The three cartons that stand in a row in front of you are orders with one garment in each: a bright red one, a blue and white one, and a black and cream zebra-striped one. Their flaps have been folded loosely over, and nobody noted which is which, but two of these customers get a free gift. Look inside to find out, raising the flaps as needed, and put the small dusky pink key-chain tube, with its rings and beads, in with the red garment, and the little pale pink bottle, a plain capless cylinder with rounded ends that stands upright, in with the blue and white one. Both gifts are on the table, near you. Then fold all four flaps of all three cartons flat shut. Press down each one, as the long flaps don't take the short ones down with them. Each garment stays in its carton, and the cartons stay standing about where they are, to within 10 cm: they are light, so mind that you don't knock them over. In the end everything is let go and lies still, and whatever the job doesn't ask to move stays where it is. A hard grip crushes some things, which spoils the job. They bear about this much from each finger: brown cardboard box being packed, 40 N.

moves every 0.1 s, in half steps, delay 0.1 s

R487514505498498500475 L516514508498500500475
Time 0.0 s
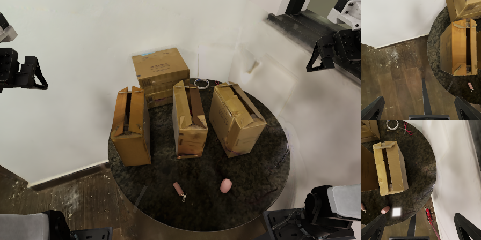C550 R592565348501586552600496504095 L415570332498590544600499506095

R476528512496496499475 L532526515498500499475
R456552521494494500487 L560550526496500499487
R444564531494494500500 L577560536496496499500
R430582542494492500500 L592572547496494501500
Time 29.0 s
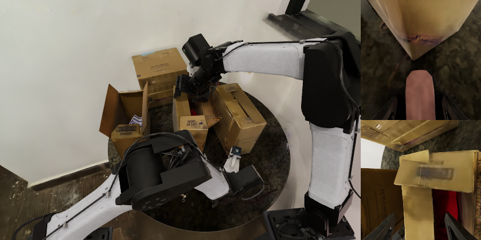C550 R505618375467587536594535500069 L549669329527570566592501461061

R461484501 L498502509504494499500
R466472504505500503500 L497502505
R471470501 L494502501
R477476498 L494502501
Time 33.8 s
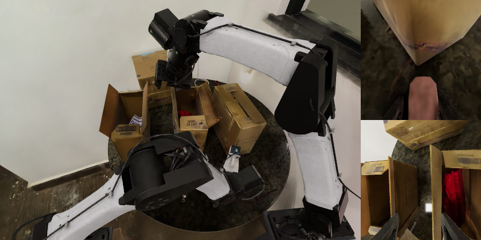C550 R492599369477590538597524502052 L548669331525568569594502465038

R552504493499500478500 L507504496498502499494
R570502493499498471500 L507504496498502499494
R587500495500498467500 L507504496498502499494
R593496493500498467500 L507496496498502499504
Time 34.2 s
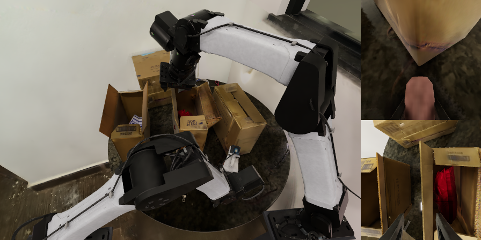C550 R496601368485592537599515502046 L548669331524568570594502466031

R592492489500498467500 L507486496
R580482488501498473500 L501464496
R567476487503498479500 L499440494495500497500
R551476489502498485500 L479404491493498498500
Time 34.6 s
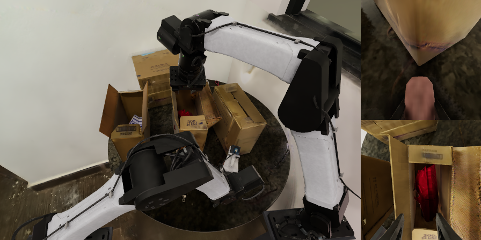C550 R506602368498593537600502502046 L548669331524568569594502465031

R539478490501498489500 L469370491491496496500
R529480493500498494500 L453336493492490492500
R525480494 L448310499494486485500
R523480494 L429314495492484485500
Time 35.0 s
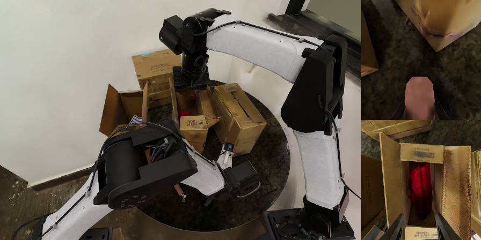C550 R509602367501593537600498503046 L537660326518576562594505466031

R523480494 L408334488491482488500
R519482493 L388364481487482491500
R513488495 L372384476486482493500
R505498497 L366396474486484493500
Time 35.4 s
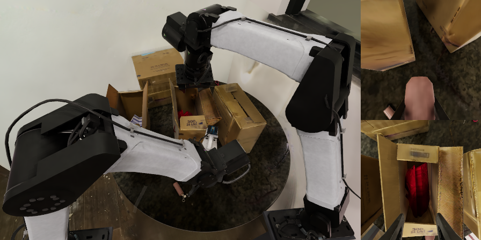C550 R511599367502593537600497503046 L521640323514581557597501474031

R502506500 L366398474488484493500
R500508500 L368396483490484492500
R500506500 L372396493490486492500
R498506500 L376394515488486495500
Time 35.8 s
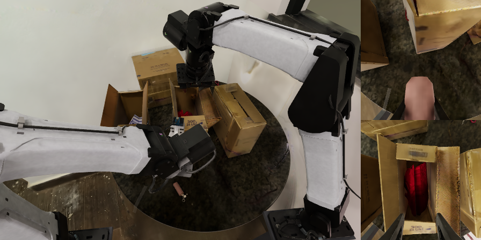C550 R512599367502593537600497503046 L497628318509587549599499484031

R498504500 L377394527487490497500
R499504502 L386396547485494500500
R499504502 L401390566487498499500
R499504502 L417402587491500496500
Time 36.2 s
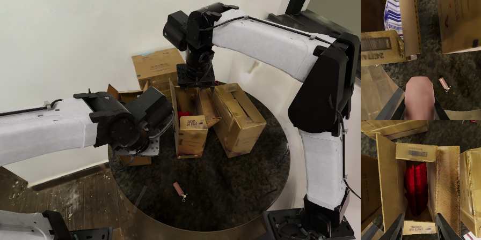C550 R512599366502593537600496503046 L476616324502592539600498498031

R498504500 L423420597491502498500
R499504502 L439454604488504501500
L455474610488506501500
L477482605494506500500
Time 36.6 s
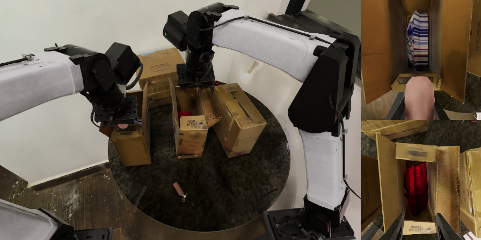C550 R512599367502593537600496503045 L462609340500596528600498507031

L487484596498504499500
L496478575501504498500
L499472562506502499500
L500466541510504500500
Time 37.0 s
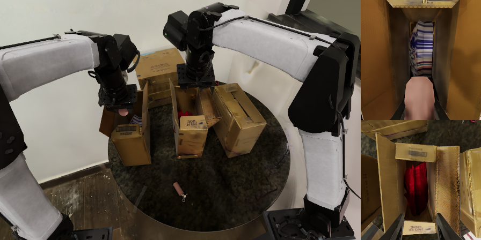C550 R512599367502593537600496503045 L459614353499598518600499509031

L500460527512504499500
L501458520514504499500
L501456520516504498500
L500456523518504500500
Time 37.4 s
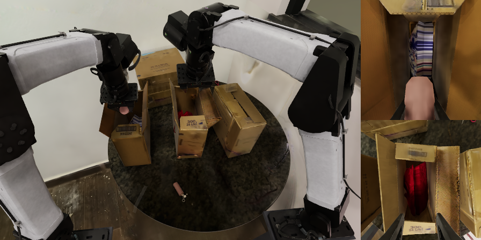C550 R512599367502593537600496503045 L459614355499599515600499509031

L500458525518504500500
L500460523516502500500
L499464519515502500500
L497472511513500501500
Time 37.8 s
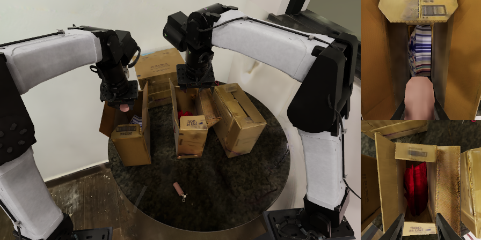C550 R512600367502593537600496503045 L459612356500598518600498507031

L495480505508500500500
L497490503
hold
L500506500
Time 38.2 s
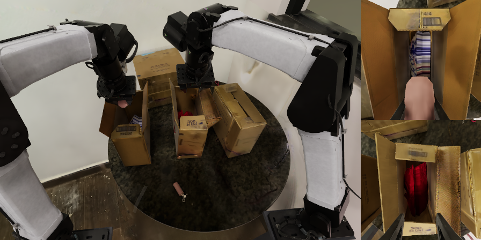C550 R512600367502593537600496503045 L459609357500597522600498507031

L502506500
L502506500
L501506498
L501506498
L501506498
L501506498
L500506498
L500506498
L501506498
L500506498
L500506498
L501506498
L502504500
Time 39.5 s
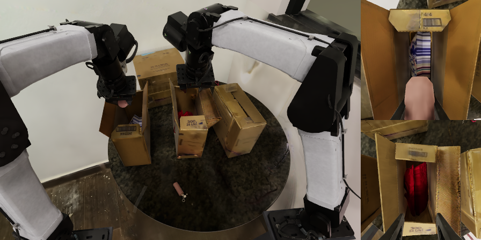C550 R512600367502593537600496503045 L459609357500597523600498507031

hold
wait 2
R499502478502498500500 L500512500
R498504457504496501500 L500522500
R496506419509490502500 L500540498
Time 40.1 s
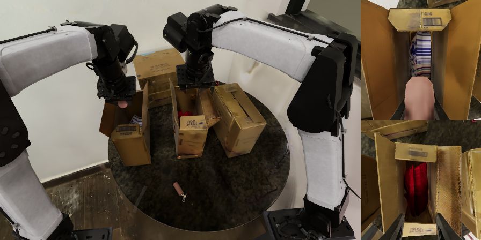C550 R512602366503593536600495503045 L459610357500597522600498507031

R491488391514488507500 L500552500
R482476369522484513500 L499566502
R478478363527484516500 L500572508
R481504365525486516500 L503572512
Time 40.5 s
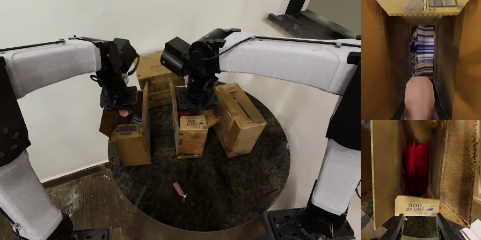C550 R513606347501593538599493513045 L458619355499598520600499507031

R482522370525488516500 L504570516506500499500
R483546381525490516500 L504560517508500498500
R482558387525492516500 L504552517508500498500
R480568402523492519500 L504538516506500499500
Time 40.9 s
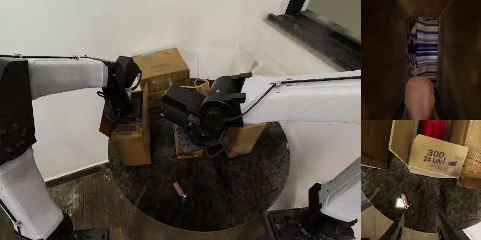C550 R512614322494589545597494525045 L458631355499598519600499507031

R476572413524492521500 L501528514506500499500
R477576434524492521500 L500522510
R476578446522492523500 L500518506
R477586465522490521500 L499512504
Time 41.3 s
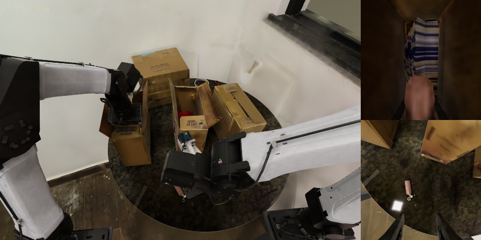C550 R511629306487585551594494534045 L458635356500598522600499507031

R479594474521490519500 L499508502
R477586483521488519500 L499504502
R472574486520488522500 L498504500
R471552491517490520500 L498504500
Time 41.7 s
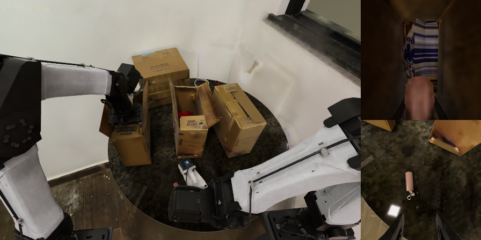C550 R512647300481581556591493540045 L458636357500597522600498507031

R471538493515490519500 L498504500
R477512498512494516500 L498504499
R484498500509496512500
R490490500506498509500
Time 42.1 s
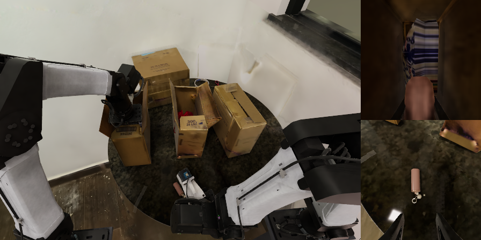C550 R509655299474577559590497543045 L458637357500598522600498507031

R498492500507498504500
R504496501506498500500
R506496500506498499500
R508498500
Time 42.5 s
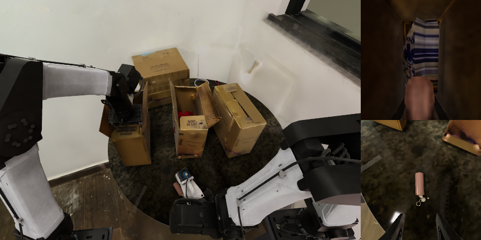C550 R508654299472575560590500543045 L458637357500598522600498507031

R504498499
hold
hold
hold
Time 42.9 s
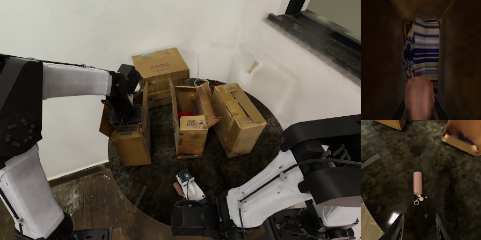C550 R509654299472574561590498544045 L458637357500598522600498507031

hold
R490504511 L500498500500500500514
R481512523 L500498500500500500512
R470528536 L500494500500500500507
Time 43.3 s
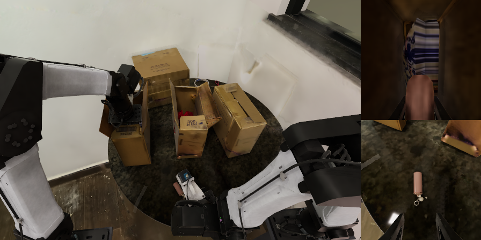C550 R508654299472574561590498545045 L458637357500598522600498507038

R462542547498498500500 L500492500
R459550543 L500476500
R457550535495494505500 L502462501
R458544523496494507500 L503436503
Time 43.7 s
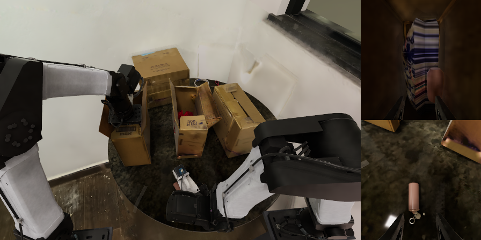C550 R506660307474574562590495543045 L458637356500598522600499507042

R464540513496494507500 L505412505
R471528507496496507500 L501392504
R476522504493498506500 L497376503
R483514504493498506500 L478372503508500498500
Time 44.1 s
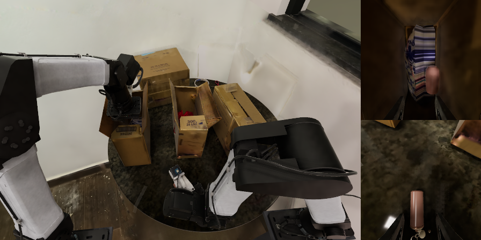C550 R503666309472573562589495545045 L459627358500598522600499507042

R484512504493500504500 L462376503508500498500
R490510500495500503500 L432396507510500500500
R492512500494500501500 L415412515512502497500
R494512500494500501500 L408436519514504497500
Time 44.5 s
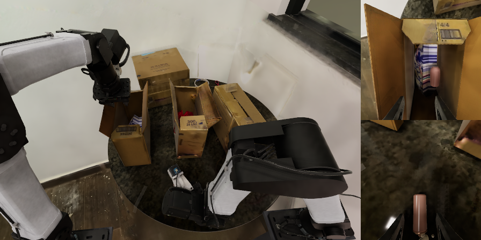C550 R502666309471573562589497545045 L451612362499596527600498509042

R494512500494500501500 L412450526516506496500
R496510499 L435464527517508496500
R496506501 L454468530519510495500
R496502499 L484468525517512496500
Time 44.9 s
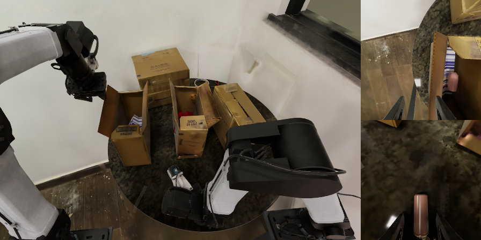C550 R501667309471574561589498545045 L434609364498596529599498512042

L502472516513510495500
L513474509511508495500
L512474507511506495500
L512474507509504496500
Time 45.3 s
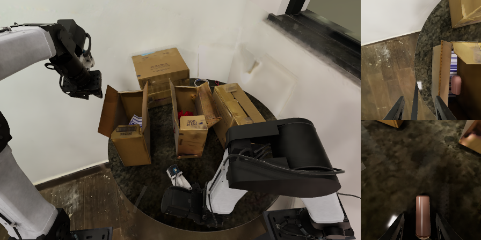C550 R500667309470574560589499546045 L431609366499595532600498509042

L512474505509504496500
L509476504509502496500
L507480504507502496500
L505490503
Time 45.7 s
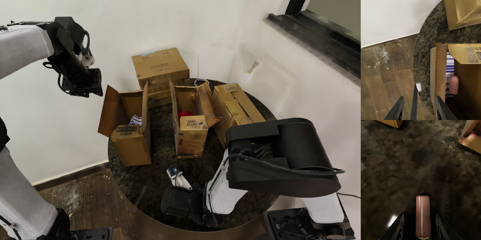C550 R500667309470574560589499546045 L432606367501594535600496507042

hold
L500504502
hold
hold
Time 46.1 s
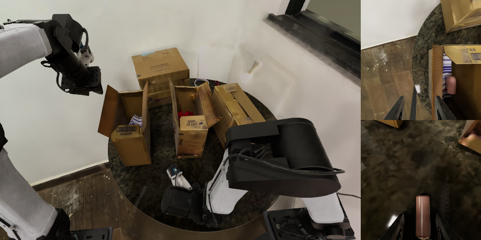C550 R500667309470574560589499545045 L433605367502593536600495507042

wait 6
R502502500500500498465 L498504500500500500460
R502502500500500498465 L498506500500500498460
R504502501500500498482 L496522501499500494481
R504502501500500498493 L496536499500500490500
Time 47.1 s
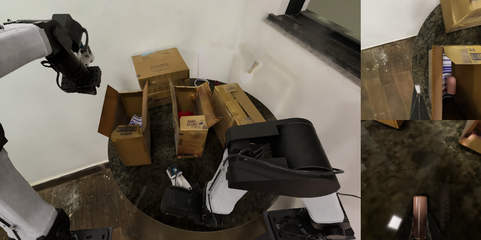C550 R500667309470574560589499545018 L433605367503593537600495507000

R504502499500500498493 L495560497498498490500
R504502499500500498493 L497572497498498490500
R504492501 L511560501
R504482501 L522544507501500498500
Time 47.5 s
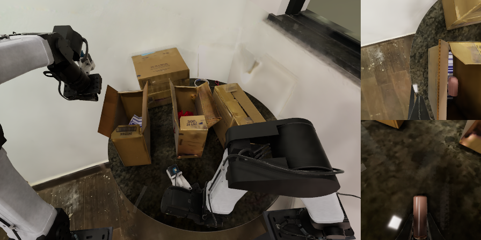C550 R500667309470574560589499545018 L433613366506593535599491507000

R504466499 L537520509503500503500
R502448500 L552506510502498508500
R496440501 L564498507499498513500
R492436502501500506490 L563494505498494515500
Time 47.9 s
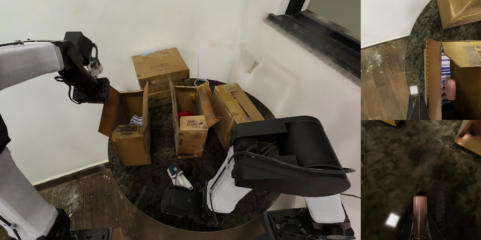C550 R502665309473575560589496546018 L439615367506593536600492504000

R492452502501500506490 L560486508497492511500
R495464503 L553482507496490509500
R495474503 L534478522496490507500
R490474502502500508490 L519478536495490505500
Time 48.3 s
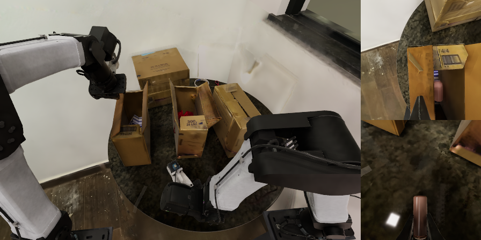C550 R502661309473576560589496546018 L450612371503593537600496502000

R486474503502500510490 L502498551495490505500
R486472503502500510490 L493518553493492506500
R486472503502500510490 L488552534491492504500
R486476503502500510490 L488572517491494504500
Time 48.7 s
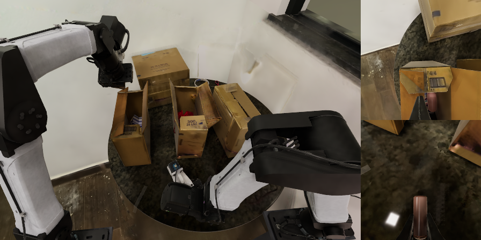C550 R502660309473576560589496546018 L453611381502592538600497504000

R490486502501500506490 L483574496495494503500
R497494503 L482572486497494503500
R497498503 L483560482499494502500
R499498502 L485542483
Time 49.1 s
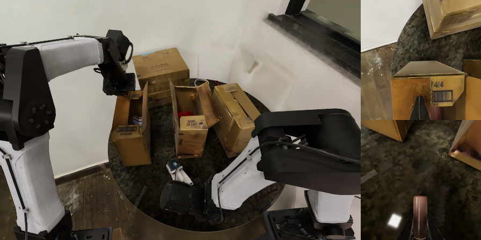C550 R501658309471575560589498546018 L453621381501593536600497504000

R497498503 L486528487497496503500
R497498503 L486518493493496504500
L489488497491494504500
L489458499491494504500
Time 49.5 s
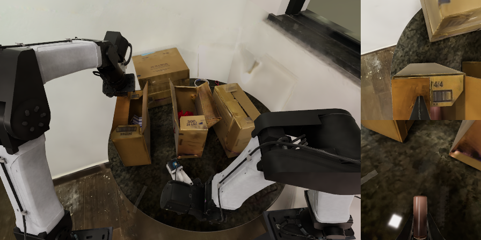C550 R501658309471575560589498546018 L453620381502592539600496504000

L498432474493496504500
L504420443493496504500
L531438393491494504500
L557438366495494503500
